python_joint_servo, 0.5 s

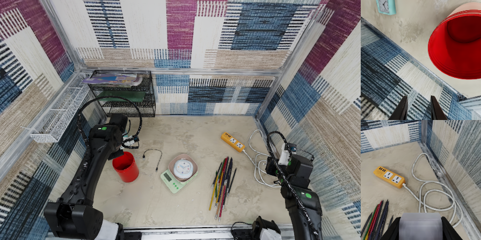R joints -18 42 46 -36 1 1, 257 -395 236, 79 -29 -54, -34 -94 0, 50. L joints -5 87 91 -78 -26 58, 317 351 237, 28 41 -87, -80 -41 -45, 27. Camera -70 57 872, 67 -4 -74, -3 -100 2
right.servo_j([-0.319, 0.741, 0.805, -0.627, 0.016, 0.017])
right.gripper.move(0.050)
left.servo_j([-0.096, 1.524, 1.591, -1.359, -0.455, 1.008])
left.gripper.move(0.027)

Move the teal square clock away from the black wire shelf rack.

right.gripper.move(0.008)
left.servo_j([0.030, 1.627, 1.530, -0.977, -0.272, 0.559])
left.gripper.move(0.043)
